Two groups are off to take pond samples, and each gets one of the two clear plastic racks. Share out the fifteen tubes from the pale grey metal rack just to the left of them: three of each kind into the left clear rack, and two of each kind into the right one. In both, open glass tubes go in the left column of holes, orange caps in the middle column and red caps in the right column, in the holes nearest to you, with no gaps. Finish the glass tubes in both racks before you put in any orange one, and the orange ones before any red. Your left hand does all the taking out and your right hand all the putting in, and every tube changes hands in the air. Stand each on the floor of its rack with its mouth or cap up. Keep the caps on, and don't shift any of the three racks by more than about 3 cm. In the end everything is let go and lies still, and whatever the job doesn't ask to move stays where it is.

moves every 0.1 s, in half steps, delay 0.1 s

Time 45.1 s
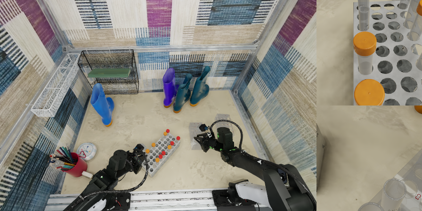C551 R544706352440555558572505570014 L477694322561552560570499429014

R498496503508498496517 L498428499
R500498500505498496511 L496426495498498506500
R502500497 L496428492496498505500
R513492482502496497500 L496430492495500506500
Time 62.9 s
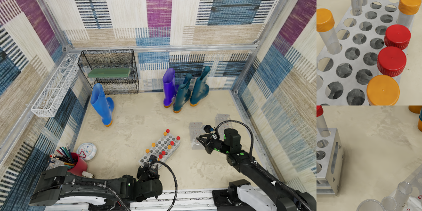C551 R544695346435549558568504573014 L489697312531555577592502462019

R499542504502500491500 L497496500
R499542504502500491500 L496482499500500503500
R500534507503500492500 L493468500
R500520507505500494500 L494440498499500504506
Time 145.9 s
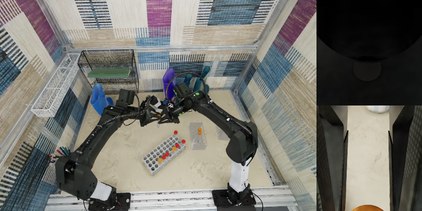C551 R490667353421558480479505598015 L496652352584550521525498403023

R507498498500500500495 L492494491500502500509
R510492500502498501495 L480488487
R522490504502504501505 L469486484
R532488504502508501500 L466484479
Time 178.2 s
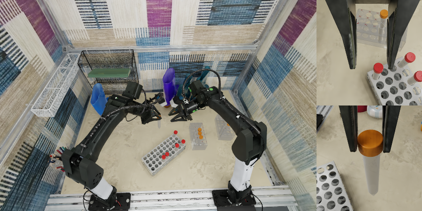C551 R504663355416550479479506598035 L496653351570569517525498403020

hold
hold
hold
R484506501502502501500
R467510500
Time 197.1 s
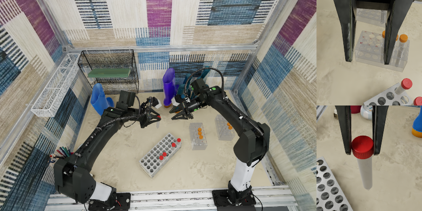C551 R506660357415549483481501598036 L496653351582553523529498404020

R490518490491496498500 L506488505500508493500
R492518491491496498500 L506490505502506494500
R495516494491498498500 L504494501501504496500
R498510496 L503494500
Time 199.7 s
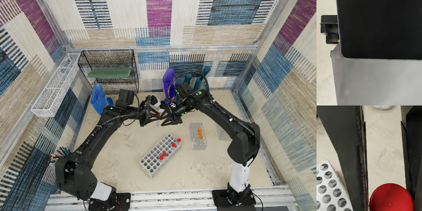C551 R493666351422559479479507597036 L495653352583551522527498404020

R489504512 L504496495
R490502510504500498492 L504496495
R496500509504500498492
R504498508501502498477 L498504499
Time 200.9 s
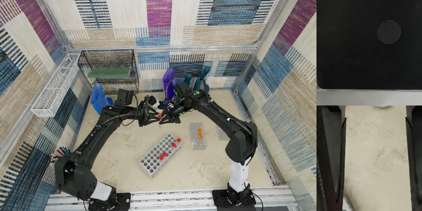C551 R492668352424561479479507598015 L494652352584550522526498404033

R589484502506508505500 L480482457497476500500
R585472494508506506500 L489498459493472502500
R583468493508504509500 L498508466493468502500
R582472492507504508500 L503512472493464502500
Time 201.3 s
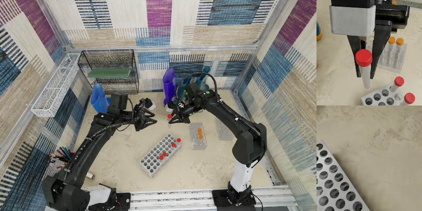C551 R505669354424563485486508599015 L491647345581550530535500406033

R584482488504504508500 L502514474496462502500
R588484486504506508500 L503518477497460500509
R586480485504504508500 L505526481500458500509
R584478486504504508500 L505534484498456499505
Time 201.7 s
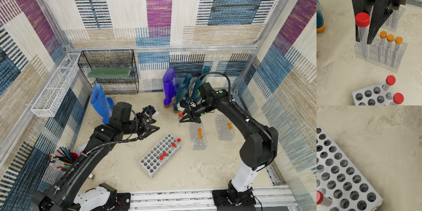C551 R519669356423563490493507600015 L493650337577551539546499411040

R582478484504504508500 L505540486498454499500
R585482481503504510500 L504542488500452500500
R581482479503504510500 L503542490501452498500
R582482482503504510500 L498542489501452498500
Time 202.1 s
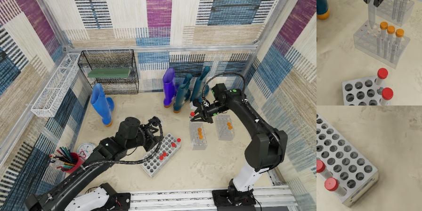C551 R534668357423563496500506600015 L497657330570553548557499418042

R580482480504504508500 L494542491502450497500
R577480481504504508500 L493540490504450495500
R576490485504504508500 L490542487504450495500
R574498488506506509500 L486544482504448495500
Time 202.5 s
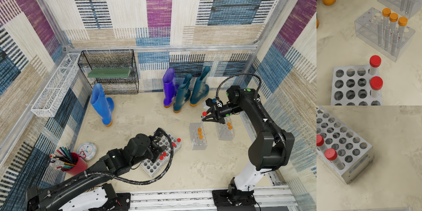C551 R549669357422563501506505600015 L500666323561555557568500427042

R563504493506504509500 L482538487504450495500
R544528495503502510500 L475540481504448495500
R526548495500500507500 L467544480504448495500
R516556495498500509500 L464550478504450498500
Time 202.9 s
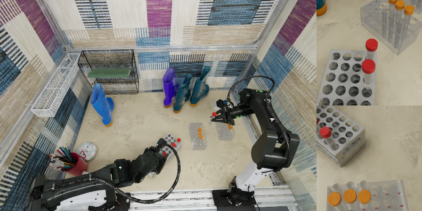C551 R560671357423563506510502599015 L501673316552555565578500437042

R510550500502500507500 L459548481503456500500
R505542504505500506500 L453540489504460501500
R499534504505500506500 L450532493505466504500
R499528504502500507500 L454530495505472504500
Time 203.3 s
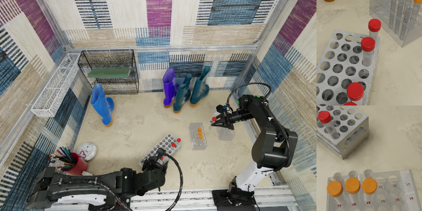C551 R562679356422562505510504599015 L499678310545554571586498448042

R499522504502500507500 L460528497505476506500
R499518502502500507500 L463526499507478508500
R498512499500502507500 L468522503507482508500
R498510499500502507500 L469518504507484508500
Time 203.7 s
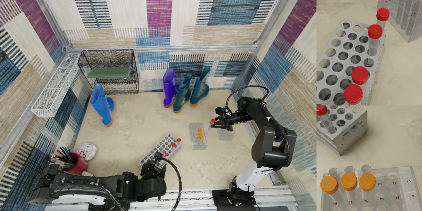C551 R562683357422563506510503599015 L497681308540554574589497454042

R497510498500502507500 L470516503507486508500
R498512496497502508500 L471518498507490510500
R496512495497502508500 L472518497507490510500
R498508496497500508500 L473514502508490509500
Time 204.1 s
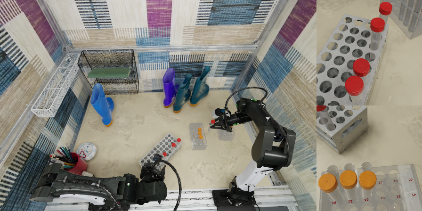C551 R562685357422563506510503599015 L496682306539555574590496456042

R498504496497500508500 L474512508508490509500
R497502498497502508500 L476508512508490509500
R497498498498502509500 L476508512508492509500
R498498496500502507500 L479508511510492510500
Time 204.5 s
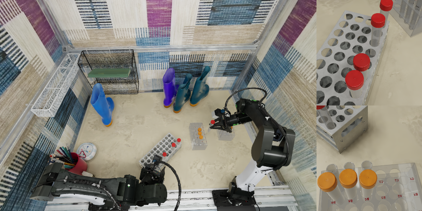C551 R562686357422563506510503599015 L496683305538555574590496456042

R498498496498502509500 L479508511510492510500
R498498496498500506500 L480506510508494509500
R498496499 L485506506505496506500
R497498498 L492502504
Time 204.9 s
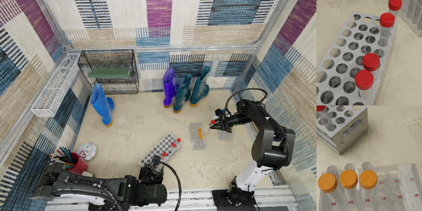C551 R562686357421561506510504599015 L493684306534554577591501459042

hold
hold
hold
hold
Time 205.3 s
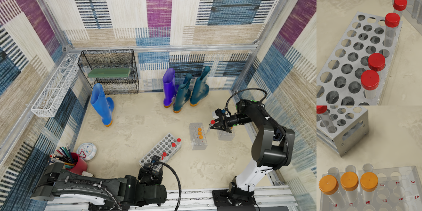C551 R561686356420560506510504599015 L493684307533554578591502460042

hold
hold
hold
R500488500
R500476497497500500500
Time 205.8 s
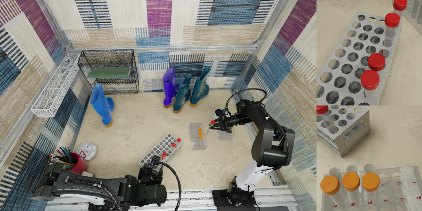C551 R561686356420560505510505599015 L493684307533554578591502460042

R500446497 L501500498498500499508
R501422496 L501500498500500500508
R499430494
R483426492 L498484499
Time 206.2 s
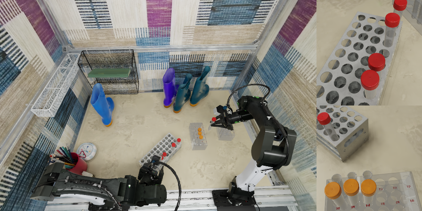C551 R561678357420560505510505599015 L493684307533554578591502460050

R469420494 L498466499499502504500
R442430496500496500500 L501444506500510503500
R418448493500494500500 L507426510498518499500
R408470488497492500500 L508426513498524499500
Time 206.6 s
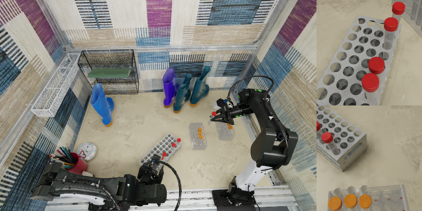C551 R557669358420560504508504600015 L493680307534554577591503458050

R409478494503494500500 L502442524499532502500
R412484501504494501500 L501458528500540503500
R409488501504494501500 L503468532502546501500
R438488503 L514482515502540501500
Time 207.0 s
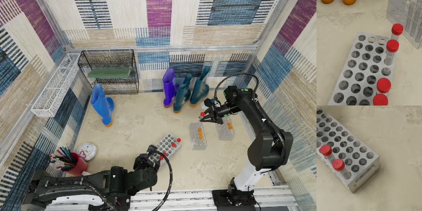C551 R542667355420560496500507600015 L490671313541554573587501451050

R438488503506500499500 L518486513502546501500
R432490504507498500500 L515484519502550497500
R416490502507494500500 L506478535502550494500
R436490502508496499500 L516474515504546491500
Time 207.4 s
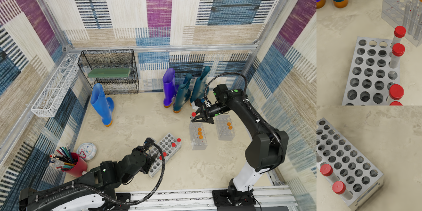C551 R531667354420559492496508600015 L486671319549556567580501441050

R437490507508498499500 L526468509507554490500
R432492511508498499500 L522462517508556489500
R416494512510496497500 L507456540508554489500
R434496515510496497500 L517450523512548487500
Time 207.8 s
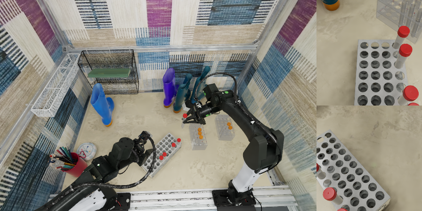C551 R519666352420559487490508599015 L483670325557557559572499431050

R434496520510498497500 L525446517514554485500
R430496520510498497500 L522446517514556485500
R415496519510496497500 L504436538516552485500
R404496510510492497500 L499438544515554486500
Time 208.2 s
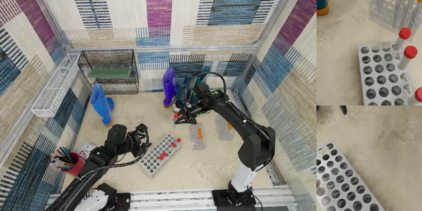C551 R509666351421559482485509598015 L481669332566557548561497421050

R412496514510494497500 L499450534512558487500
R425496516511498498500 L501452526512556487500
R451494518511502498500 L508460506512544487500
R467494517511504498500 L510462500511538488500
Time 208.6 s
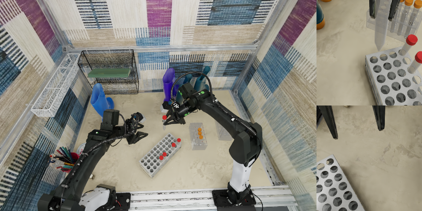C551 R496667350423559477478510597015 L478666341575556536546496411050

R478492519510504500500 L506464502510532487500
R478492519512502501500 L501462516508528489500
R478494516512502501500 L498468516506524489500
R479494514512502501500 L501470508506522489500
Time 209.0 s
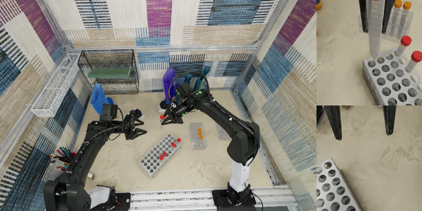C551 R494667350423559477478510597015 L477664344579555528535497406050

R480494513512502501500 L501470506506520489500
R484494515512502501500 L501472506506516489500
R485494516512502501500 L501472508504514488500
R485492516512504501500 L503472510504512488500
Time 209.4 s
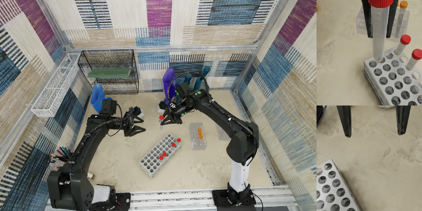C551 R493667350423559476478510597015 L476663346580555524530498405050

R486492515512504501500 L502472507504510488500
R489492512510502500500 L503474502504508488500
R493494510507502500500 L506474499504508488500
R497494508 L506474499504508488500
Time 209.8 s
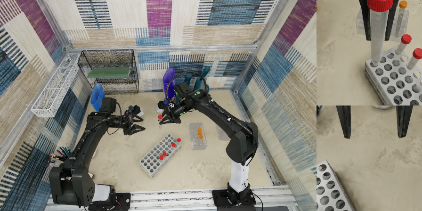C551 R491666351423560479479506597015 L475662347581555522528498404050

L507474500504506488500
L507476500504506488500
L504480501503506490500
L504484501503504492500
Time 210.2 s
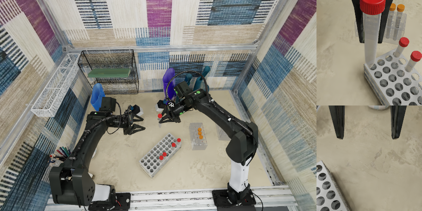C551 R491666352423560481479505598015 L476661346582552521526498404050

L503490500502502494500
L502496497
hold
hold
